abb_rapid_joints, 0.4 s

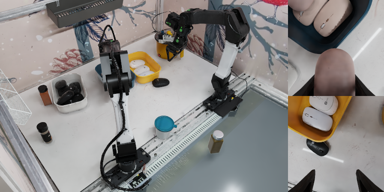R joints 5 86 71 -63 -8 -9, 297 -253 144, 19 16 -97, 27 -96 -11, 74. L joints -31 109 90 -62 3 27, 339 99 109, 11 -13 -99, -83 -55 -2, 59. Camera -421 578 859, 55 -48 -68, -66 -75 -1
T_ROB_R: MoveAbsJ [5.4,85.5,70.7,-63.1,-7.9,-8.6], vmax, fine, tool0;
T_ROB_R: g_MoveTo 74.4;
T_ROB_L: MoveAbsJ [-30.5,109.2,90.5,-61.7,3.3,26.6], vmax, fine, tool0;
T_ROB_L: g_MoveTo 58.7;

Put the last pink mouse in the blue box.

T_ROB_R: MoveAbsJ [-17.8,64.2,53.2,-61.0,2.5,6.9], vmax, fine, tool0;
T_ROB_R: g_MoveTo 75.2;
T_ROB_L: MoveAbsJ [-30.0,133.2,127.2,-74.0,12.7,64.4], vmax, fine, tool0;
T_ROB_L: g_MoveTo 43.8;
